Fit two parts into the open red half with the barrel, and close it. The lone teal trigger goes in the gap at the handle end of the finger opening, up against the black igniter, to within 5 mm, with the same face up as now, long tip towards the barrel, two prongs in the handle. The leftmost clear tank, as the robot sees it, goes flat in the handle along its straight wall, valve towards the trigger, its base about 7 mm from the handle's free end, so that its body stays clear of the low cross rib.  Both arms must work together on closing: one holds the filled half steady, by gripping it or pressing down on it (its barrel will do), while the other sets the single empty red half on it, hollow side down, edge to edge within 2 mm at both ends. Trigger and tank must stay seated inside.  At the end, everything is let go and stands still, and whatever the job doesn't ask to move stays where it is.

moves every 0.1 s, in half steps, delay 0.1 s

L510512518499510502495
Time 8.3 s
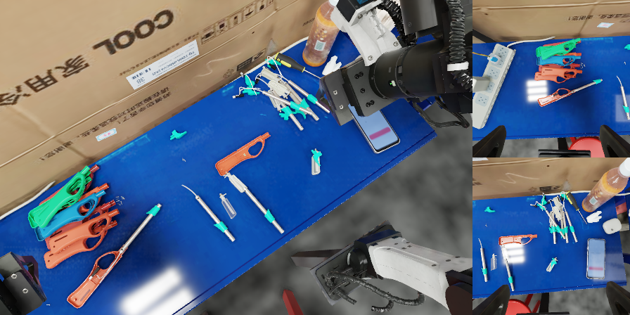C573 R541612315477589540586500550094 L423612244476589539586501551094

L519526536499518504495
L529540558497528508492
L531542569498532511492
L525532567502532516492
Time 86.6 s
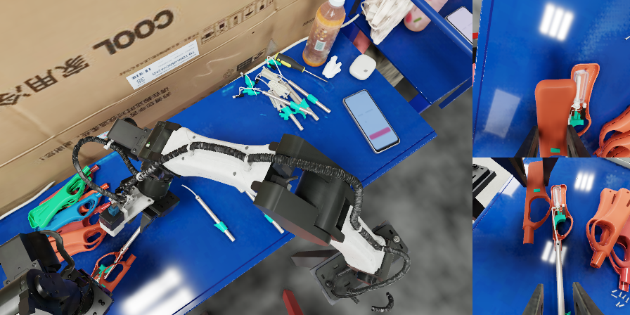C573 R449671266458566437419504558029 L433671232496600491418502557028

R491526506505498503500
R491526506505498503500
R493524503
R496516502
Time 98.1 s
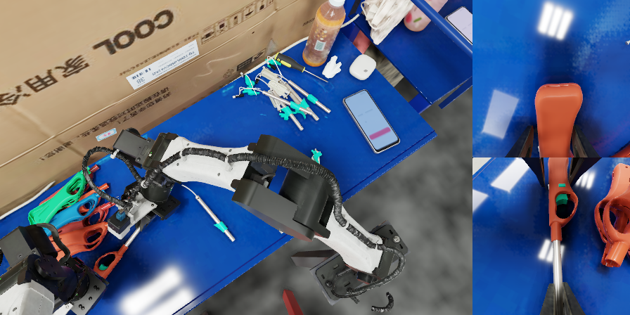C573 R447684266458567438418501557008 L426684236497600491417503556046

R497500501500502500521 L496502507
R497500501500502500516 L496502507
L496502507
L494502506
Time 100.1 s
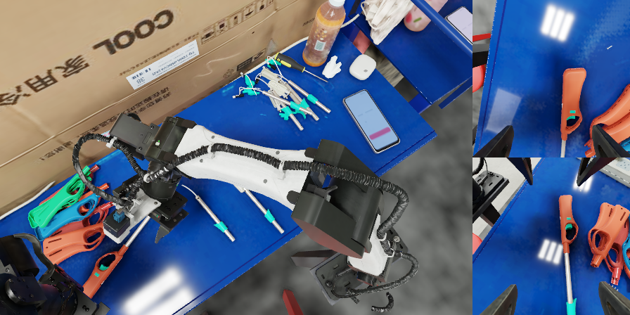C573 R454660264458567440418499557079 L430664231498600491417503556079

R496502502 L499488504
R494502501 L501494503
R494504498 L502496501
R497504498
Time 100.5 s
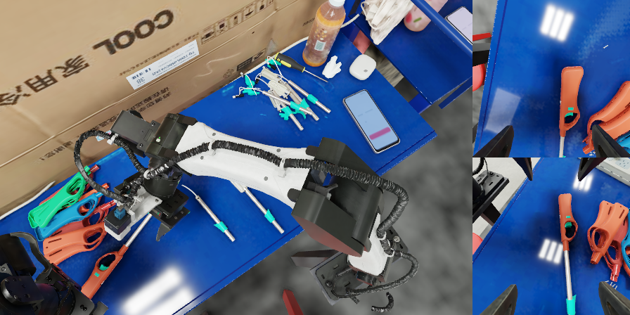C573 R454660265457567440418500557079 L430663231497600491417503556079

R499504497
hold
hold
hold
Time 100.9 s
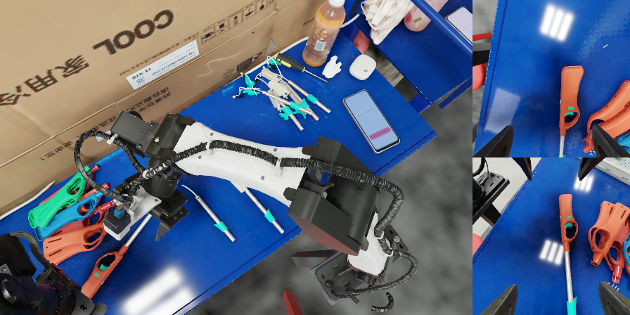C573 R454661265458567439418501557079 L430662231497600491417503556079

hold
hold
hold
hold
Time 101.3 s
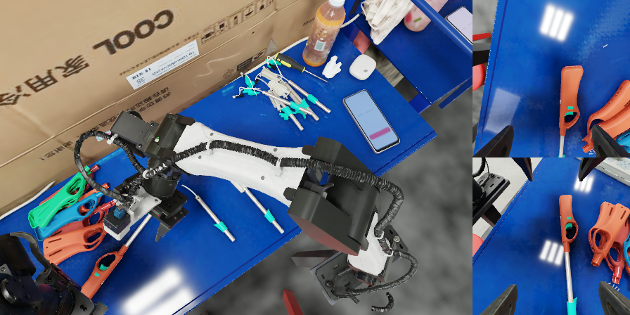C573 R454661265458566438418501557079 L430662231497600491417503556079

hold
hold
hold
hold
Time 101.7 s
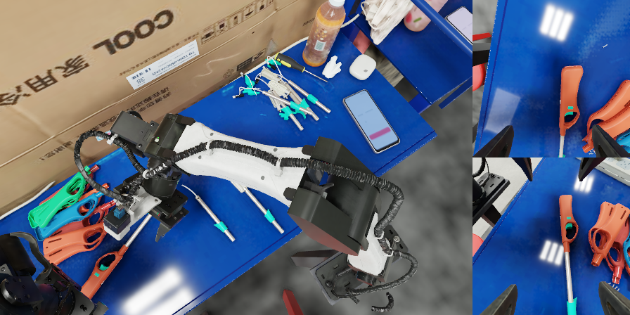C573 R454661265458566438418501557079 L430662231497600491417502556079

hold
hold
hold
hold
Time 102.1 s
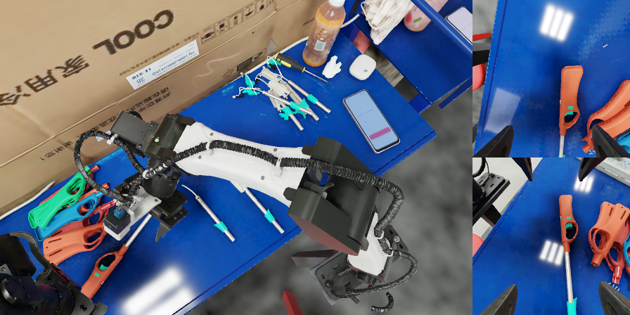C573 R454661265458566438418501557079 L430662231497600491417502556079

done
